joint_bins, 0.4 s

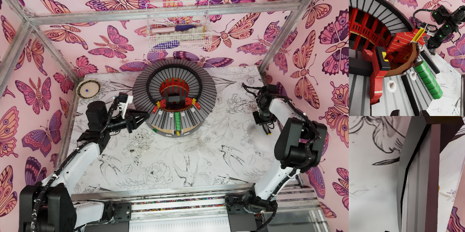R joints -15 115 79 -46 21 -20, 364 -469 46, 2 -38 -93, 4 -92 38, 30. L joints -8 86 49 9 59 -8, 352 111 230, 35 -91 -22, -74 -41 53, 16. Camera 25 7 869, 44 -2 -90, -6 -100 -1

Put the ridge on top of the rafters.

128 128 128 128 128 128 0 128 128 128 128 128 128 43
